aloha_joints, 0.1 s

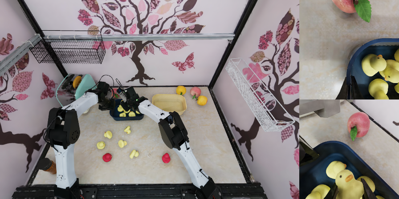R joints 38 143 123 -22 -3 -11, 519 107 83, 56 49 -67, 73 -68 12, 35. L joints -11 127 102 -44 3 -12, 501 205 51, 34 -10 -93, 2 -99 12, 6. Camera -64 -53 796, 65 -1 -76, -2 -100 0
[-0.185, 2.219, 1.781, -0.774, 0.048, -0.216, 0.06, 0.660, 2.500, 2.144, -0.383, -0.047, -0.193, 0.37]

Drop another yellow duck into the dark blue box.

[-0.185, 2.219, 1.781, -0.774, 0.048, -0.216, 0.00, 0.654, 2.516, 2.162, -0.279, -0.013, -0.175, 0.00]
